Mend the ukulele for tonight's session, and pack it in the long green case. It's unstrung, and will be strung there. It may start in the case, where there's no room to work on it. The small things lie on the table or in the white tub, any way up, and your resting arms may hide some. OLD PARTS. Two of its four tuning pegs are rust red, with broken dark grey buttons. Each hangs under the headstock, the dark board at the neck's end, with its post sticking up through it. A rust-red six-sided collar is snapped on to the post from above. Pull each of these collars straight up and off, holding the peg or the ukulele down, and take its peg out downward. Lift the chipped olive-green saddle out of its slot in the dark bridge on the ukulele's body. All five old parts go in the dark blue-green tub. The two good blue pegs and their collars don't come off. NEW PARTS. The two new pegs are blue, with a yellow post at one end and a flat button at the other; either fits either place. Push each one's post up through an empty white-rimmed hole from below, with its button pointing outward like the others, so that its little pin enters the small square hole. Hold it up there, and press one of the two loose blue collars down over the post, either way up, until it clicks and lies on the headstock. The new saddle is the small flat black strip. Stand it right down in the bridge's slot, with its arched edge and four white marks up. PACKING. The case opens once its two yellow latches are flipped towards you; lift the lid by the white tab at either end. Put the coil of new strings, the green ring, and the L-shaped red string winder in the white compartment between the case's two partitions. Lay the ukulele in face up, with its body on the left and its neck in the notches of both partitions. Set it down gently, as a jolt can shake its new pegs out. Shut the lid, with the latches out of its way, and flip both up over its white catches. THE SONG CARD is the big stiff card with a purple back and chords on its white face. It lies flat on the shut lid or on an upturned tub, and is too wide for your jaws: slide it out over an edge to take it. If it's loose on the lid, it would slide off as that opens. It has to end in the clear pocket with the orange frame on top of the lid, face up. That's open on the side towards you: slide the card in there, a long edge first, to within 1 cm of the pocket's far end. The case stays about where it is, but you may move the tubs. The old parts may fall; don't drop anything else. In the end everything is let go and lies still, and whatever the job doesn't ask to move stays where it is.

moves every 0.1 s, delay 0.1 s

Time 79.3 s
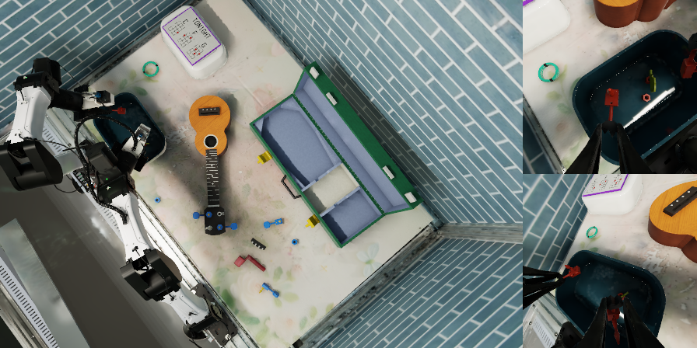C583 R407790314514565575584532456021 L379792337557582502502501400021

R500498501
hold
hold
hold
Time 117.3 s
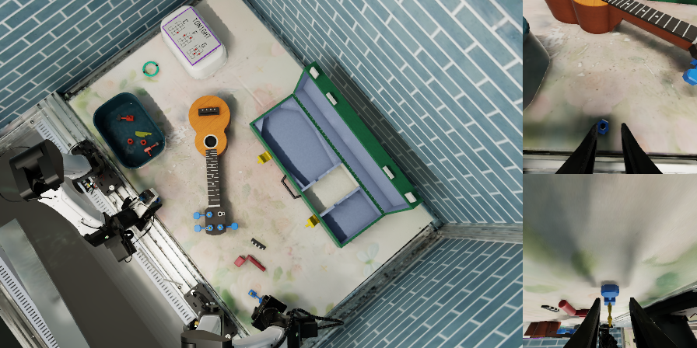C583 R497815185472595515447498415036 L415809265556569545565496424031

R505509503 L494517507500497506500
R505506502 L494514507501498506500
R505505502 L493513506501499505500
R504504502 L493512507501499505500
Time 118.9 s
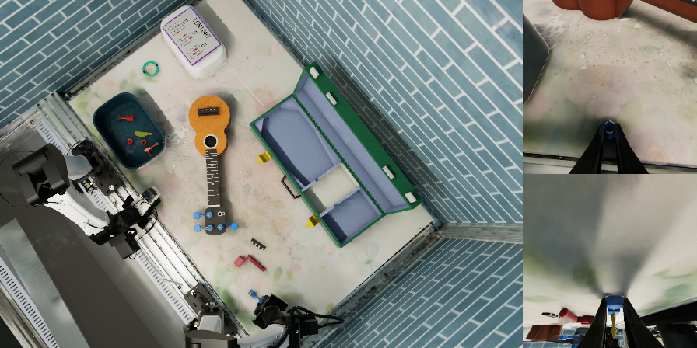C583 R498818186473595515446498416021 L414814266551573546567501425016

R500499500500500500480 L500499500500499499484
R500492500 L501491500
R500484500 L500483500
R500480500 L501479500
R501478500 L502477498
R498474517503498499490 L510477496497501498490
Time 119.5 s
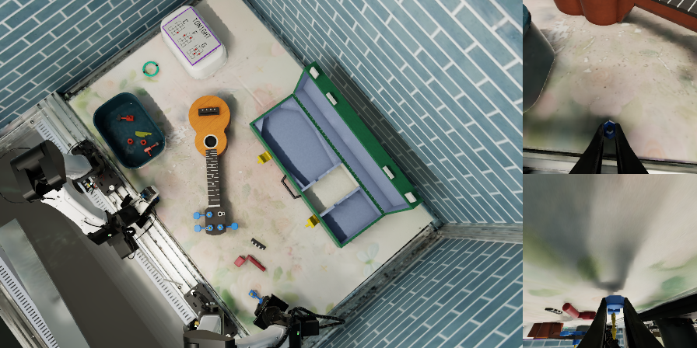C583 R498815186473595516446498416021 L413811267551573546567501425016

R495471533506496500490 L517476495495502498490
R494467555509494500490 L527473492493504497490
R494465566512495500490 L534471488491507496490
R494465574513496502490 L539470484491510495490
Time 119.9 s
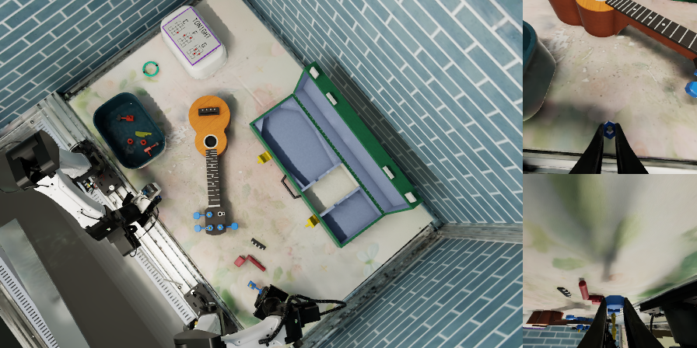C583 R498808197473595518454504411021 L418804268552574543567496426016

R494465577513498503490 L543470482490512494490
R494467579511498505490 L546469479491514494490
R493471579509497508490 L548469478491516493490
R492479576505495509490 L550468477493517492490
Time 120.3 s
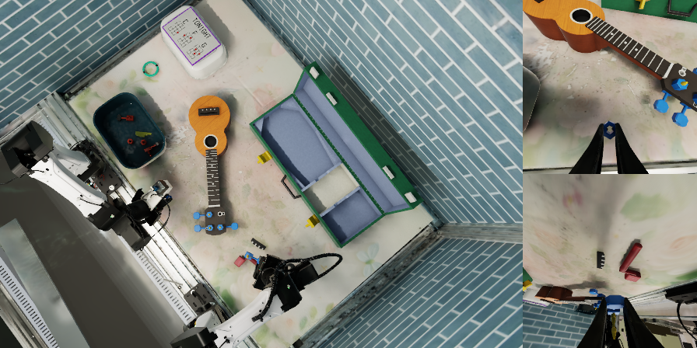C583 R496798222470592526464514408021 L428797267557575534561489422016

R492483573502494508490 L551466476494518491490
R492491564499490505490 L552465476496519491490
R492497557496487503490 L552465476497520491490
R493508542493483498490 L552469477500520491490
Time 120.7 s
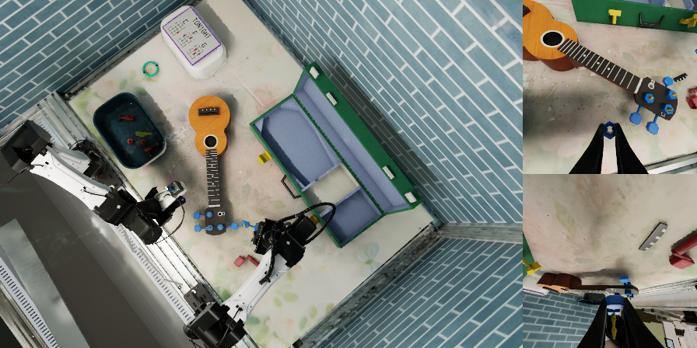C583 R494794246461589523475514404021 L440791265563574524550486415016

R494516531490479494490 L551473477502521492490
R496524513488475489490 L550479477504521493490
R500528502487472486490 L549480478505521494490
R502527494490479489490 L546483478505521495490
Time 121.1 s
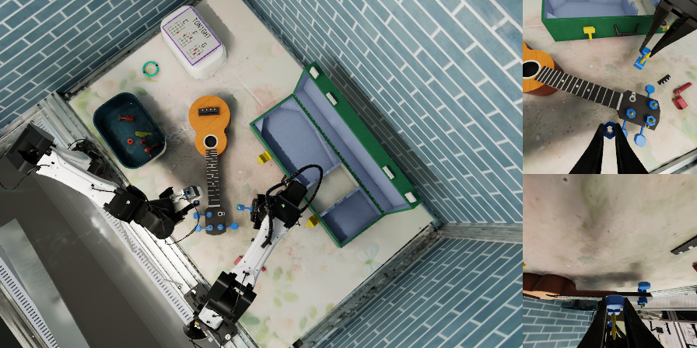C583 R491800258461592506497505400021 L451788263567572517535490407016

R502523493494487492490 L544486478505521495490
R502520494498493494490 L538492478505520497490
R500522495499496496490 L534496479504518498490
R498523497500497497490 L529498480502516498490
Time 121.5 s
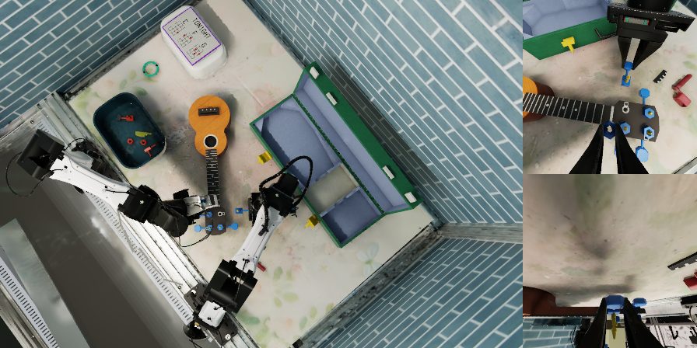C583 R490807256466594495509498400021 L459789261566574512518500402016

R498523500501498497490 L525498481500513498490
R500517501501498497490 L521493483498510496490
R502511501501498497490 L520487484497507494490
R504506502501499497490 L519484486495504492490
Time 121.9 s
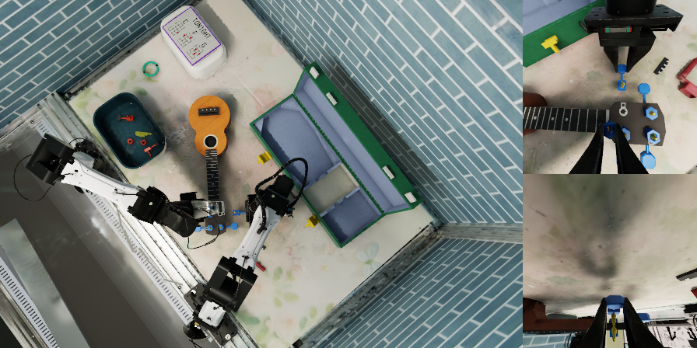C583 R488812255466594495511498401021 L461794259563577509507506400016

R503505499 L519483487495502492490
R502505498 L519483487495502492490
R502504497 L519483488495502492490
R502503498 L517485489495501492490
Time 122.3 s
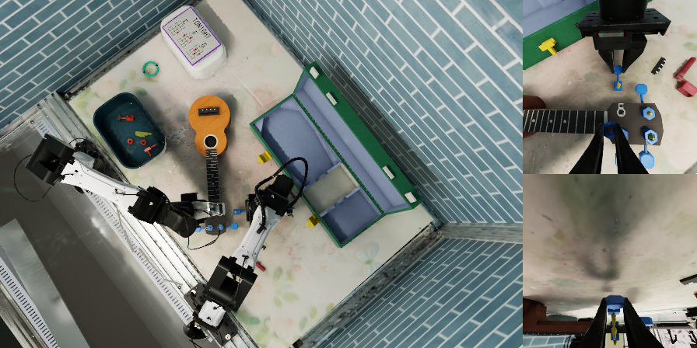C583 R488813256468594496511499401021 L462793258564577507505505400016

R502502499 L512490492496501495490
L506496496498500497490
L503498498
hold
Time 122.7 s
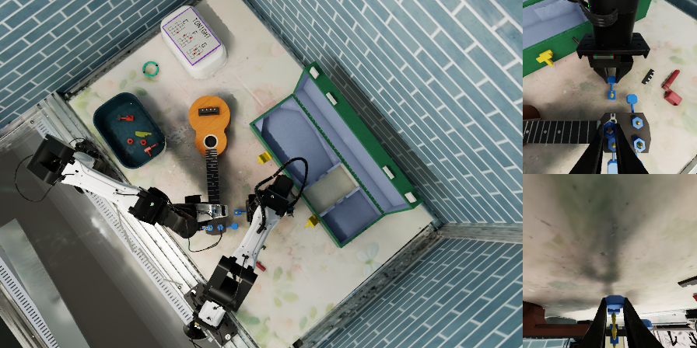C583 R489813255469595495512499401021 L466790256568573504505501400016

hold
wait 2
R496504499
R492509499
R490512499
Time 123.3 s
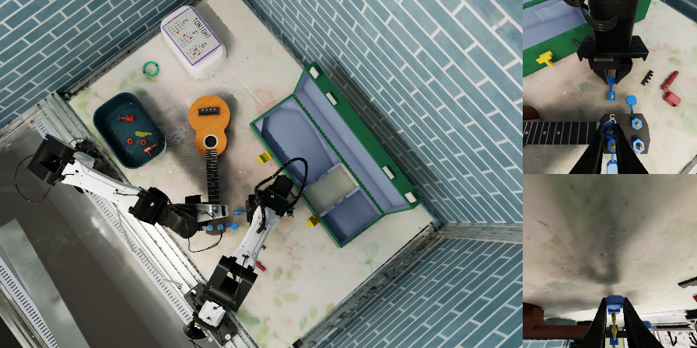C583 R488814255469595494512498401021 L466790256568573504505501400016

R490512501501499500490
R495507504
R498503505
R493500504
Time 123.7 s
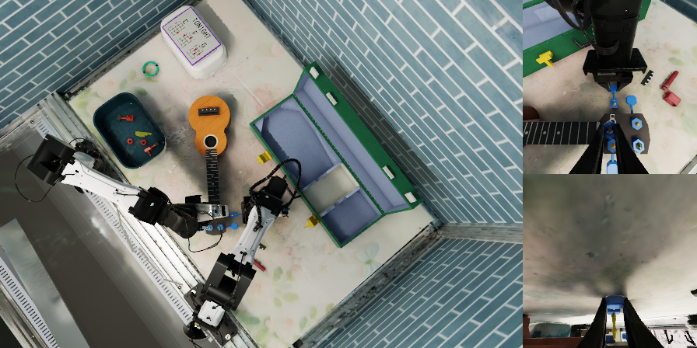C583 R485818254469595493514497401021 L466790256568573504505501400016

R487499502
R486499501
R484499501
R485499501
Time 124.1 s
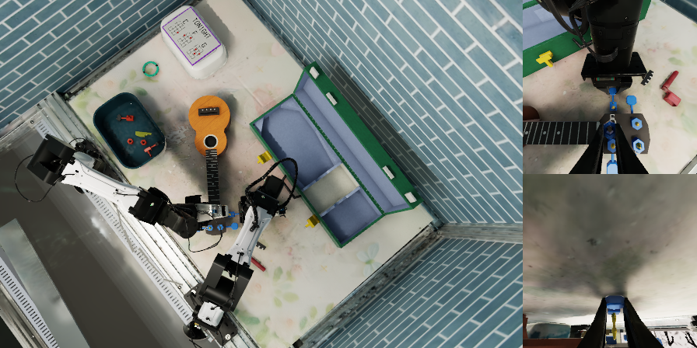C583 R483818254469595493514497401021 L466790256568573504505501400016

R486499501
R488499501
R489498502
R489497502
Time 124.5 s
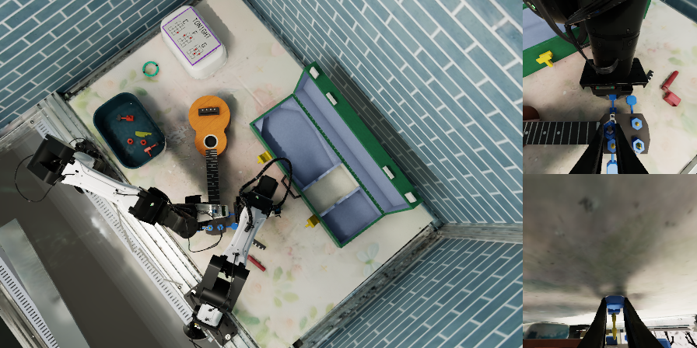C583 R479818254469595493514497401021 L466790256568573504505501400016

R488496501
R488496501
R492496501
R495496501
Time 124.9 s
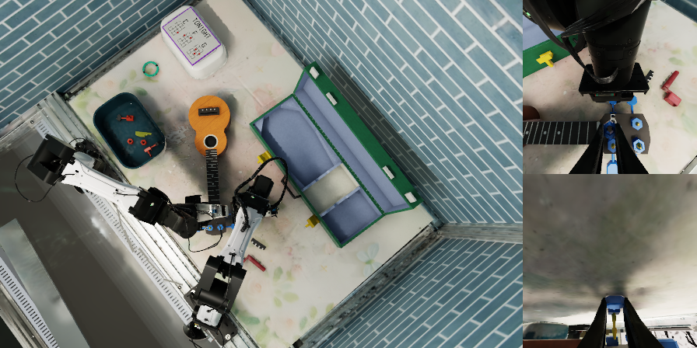C583 R477818254469595493514497401021 L466790256568573504505501400016

R497496502
R497496502
R497496502
R497496502
R498496501
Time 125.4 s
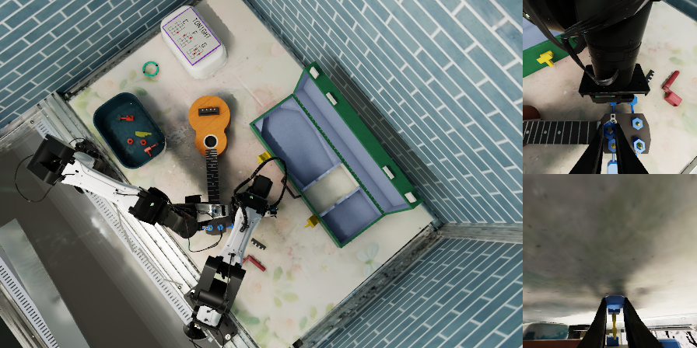C583 R476818254469595493514497401021 L466790256568573504505501400016

R498496502
R499496502
R500496502
R501496502
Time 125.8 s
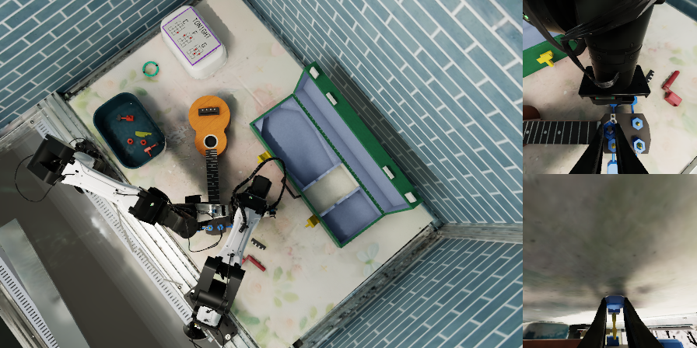C583 R475818254469595493513497401021 L466790256568573504505501400016

R501496501
R501497501
R501498501
hold
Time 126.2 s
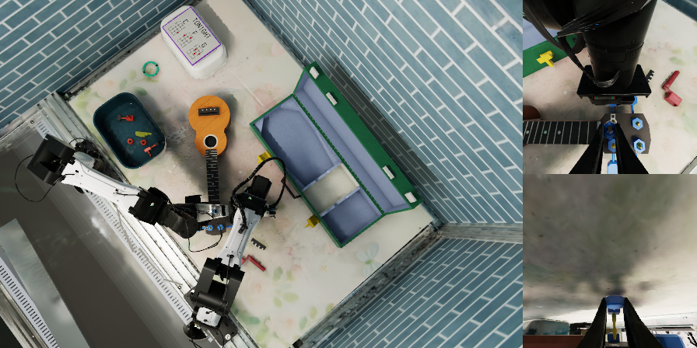C583 R475817254469595494513498401021 L466790256568573504505501400016

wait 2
R501496500 L500503499
R501492500 L501506498
R501488500 L501508498
R502485501 L502510498
R502484502 L502509497
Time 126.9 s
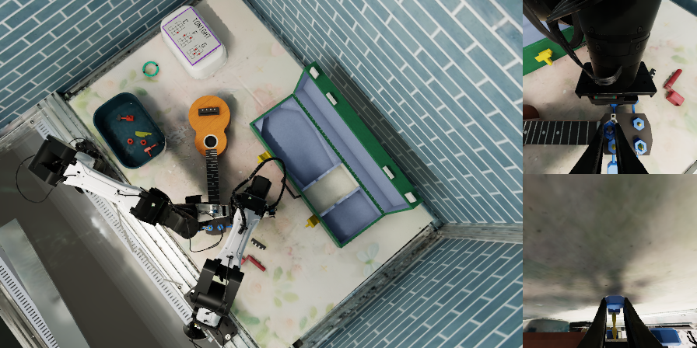C583 R475816254469595494513498401021 L466791256567574505505502400016

R501485501 L502509497
R501488500 L501508497500500500490
R501489500 L500507498
R501489500 L499506498
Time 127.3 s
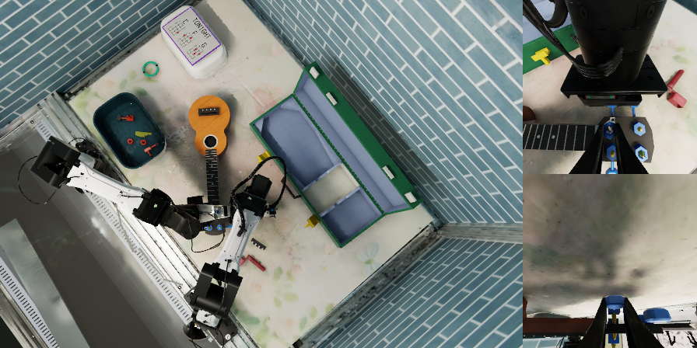C583 R475812254469595494513499401021 L467793256567574505506502400016

R501489500 L499503498
R501491501 L499502498
R501493501 L499502498
R502495501 L499502498
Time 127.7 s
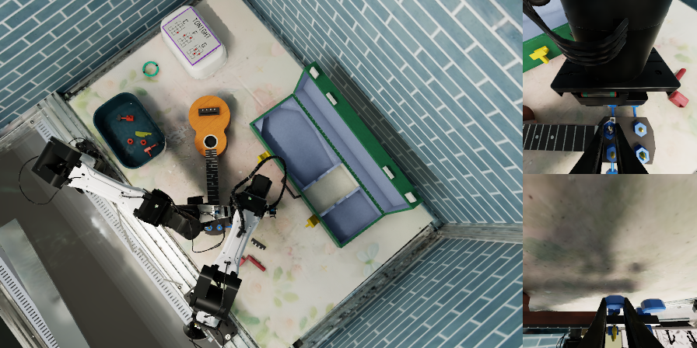C583 R475810254469595494513498401021 L467793256567574505506502400016

R501496501 L499502499
R501496501 L499503500
R501496501 L498504501
R501497501 L498504501
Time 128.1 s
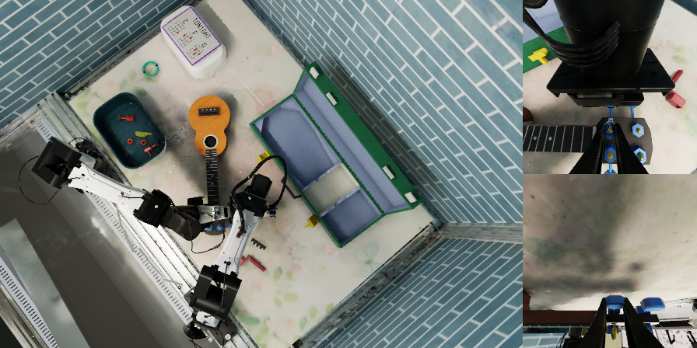C583 R475810254469595494513498401021 L467793255568573504505501400016

R501498500 L498503501
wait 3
L499505499
L498509498
L498509498
